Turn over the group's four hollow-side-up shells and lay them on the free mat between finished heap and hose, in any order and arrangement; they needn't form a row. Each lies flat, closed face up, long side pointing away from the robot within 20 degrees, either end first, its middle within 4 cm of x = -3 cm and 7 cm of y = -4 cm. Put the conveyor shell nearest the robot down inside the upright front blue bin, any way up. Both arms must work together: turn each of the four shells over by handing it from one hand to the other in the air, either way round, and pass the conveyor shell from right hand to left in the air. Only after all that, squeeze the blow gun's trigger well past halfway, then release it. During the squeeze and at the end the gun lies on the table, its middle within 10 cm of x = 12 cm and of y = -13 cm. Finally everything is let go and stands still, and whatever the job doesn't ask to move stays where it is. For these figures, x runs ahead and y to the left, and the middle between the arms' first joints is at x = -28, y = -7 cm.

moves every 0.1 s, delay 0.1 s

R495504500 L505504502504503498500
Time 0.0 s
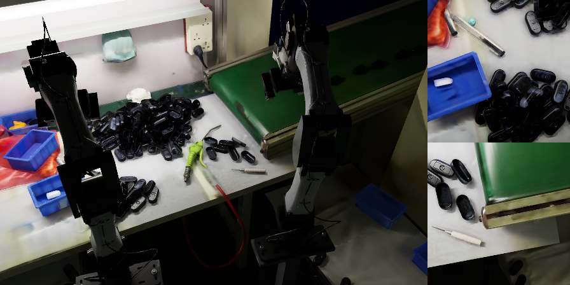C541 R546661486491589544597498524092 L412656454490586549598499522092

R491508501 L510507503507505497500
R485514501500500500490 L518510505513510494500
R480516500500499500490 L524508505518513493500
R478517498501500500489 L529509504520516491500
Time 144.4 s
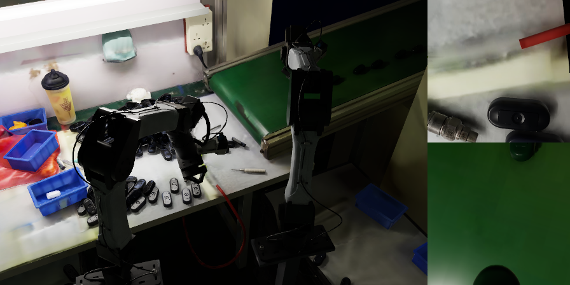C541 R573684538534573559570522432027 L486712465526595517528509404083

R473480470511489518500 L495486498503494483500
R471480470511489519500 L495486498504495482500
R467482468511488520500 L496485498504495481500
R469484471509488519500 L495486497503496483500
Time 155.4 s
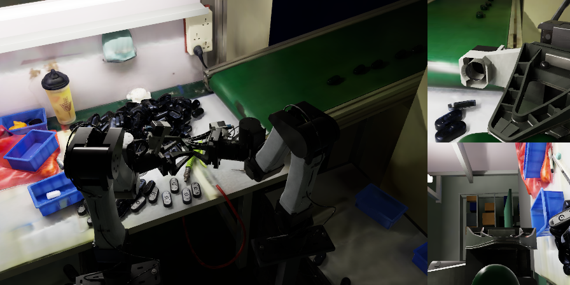C541 R478691470402502520502600497027 L479693470587502549549496413071

L501496499502501500492
L501496499502501500492
L500496500502501500492
L500497500502501500492
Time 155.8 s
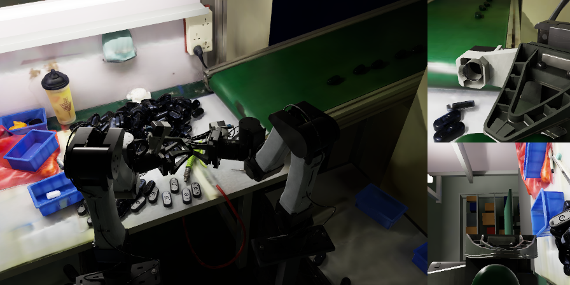C541 R478691470402502520502600497027 L480693470588502548548496413058

L499497501502500500492
L499497502501500500492
L499497502501500500495
L499497502502500500495
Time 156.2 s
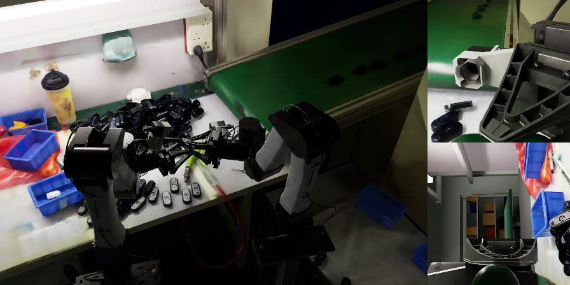C541 R478691470402502520502600497027 L480692470588502548548496412056

L499497502502500500506
L499497502
L499497502
L499497502
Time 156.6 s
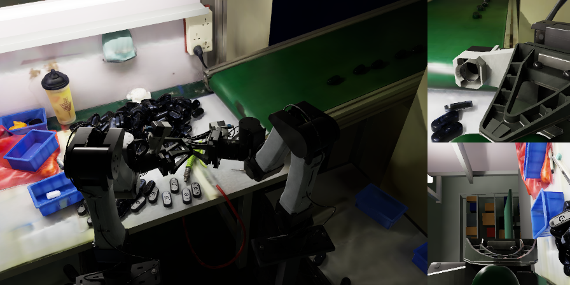C541 R478691470402502520502600497027 L480692470588502548548496412056

L499497502
L499497502
L499497502
L499497501
L499497501
L499497502
L499498502
L499497502
L499497502
R501502500500500500530 L499498502
R501501499500500500530 L499498502
R501501500500501500516 L499499502
hold
